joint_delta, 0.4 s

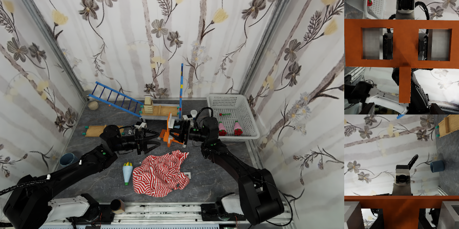R joints 18 77 41 32 -57 97, 296 -60 269, 25 97 -3, -17 1 -98, 31. L joints -33 73 40 29 46 -99, 237 -2 278, 15 -99 -5, 19 -2 98, 59. Camera -123 -67 891, 63 0 -77, -1 -100 0

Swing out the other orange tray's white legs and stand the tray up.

R500500500500500500490 L445581552538438497500
